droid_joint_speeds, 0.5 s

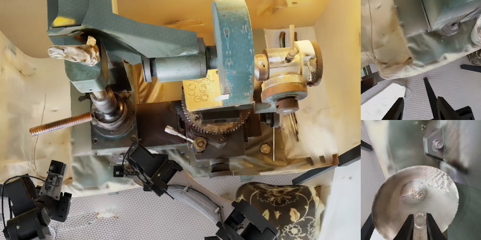R joints 46 92 59 -38 5 -39, 245 7 72, 27 17 -95, 96 -13 25, 18. L joints 18 52 51 -69 15 36, 187 251 160, 38 -14 -91, -35 -94 0, 45. Camera 35 -55 1367, 26 -3 -97, -10 -99 0

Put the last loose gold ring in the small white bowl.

[0.00, 0.00, 0.00, 0.01, 0.00, 0.00, 0.84, 0.00, 0.00, 0.00, 0.00, 0.00, 0.00, 0.52]
